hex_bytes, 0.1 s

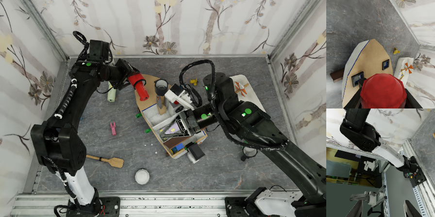R 5 517 180, -92 19 -35, 5 92 38, 54. L -124 660 476, 58 70 42, 61 -71 35, 56. Camera 858, 0 89 45, 100 0 0

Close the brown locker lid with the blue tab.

8008008008008008007608028047F8800800800D89
